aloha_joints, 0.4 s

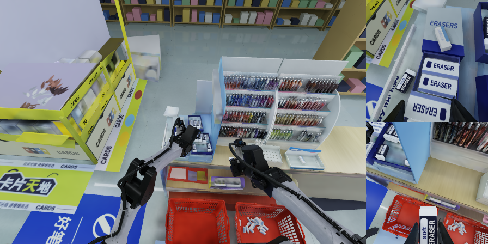R joints 22 71 55 -30 6 6, 336 -193 186, 68 16 -71, 24 -97 1, 20. L joints -35 134 111 -31 -35 -31, 530 61 103, 73 19 -65, 19 -98 -8, 52. Camera -62 42 892, 68 -1 -74, -1 -100 0
[-0.605, 2.331, 1.936, -0.538, -0.607, -0.547, 0.57, 0.380, 1.243, 0.961, -0.522, 0.108, 0.096, 0.22]

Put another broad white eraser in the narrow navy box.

[-0.609, 2.327, 1.939, -0.533, -0.606, -0.550, 0.43, 0.380, 1.243, 0.961, -0.522, 0.108, 0.096, 0.10]
